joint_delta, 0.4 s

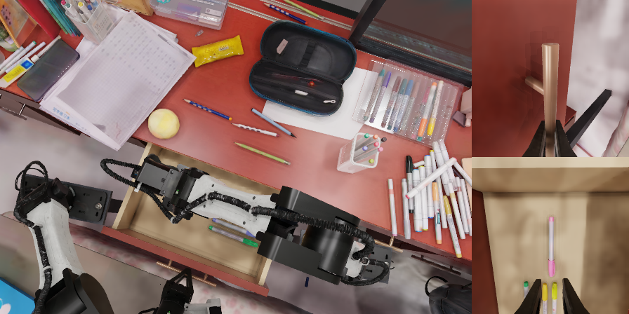R joints 79 115 69 -30 0 -1, 74 70 152, 4 25 -97, 99 -16 0, 22. L joints -130 145 86 -58 -37 -40, -125 21 68, 70 -10 -71, -70 11 -71, 9. Camera 28 -74 1027, 17 3 -99, 20 -98 0

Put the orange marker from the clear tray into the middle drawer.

R412323514270496471499 L500500500500500500491
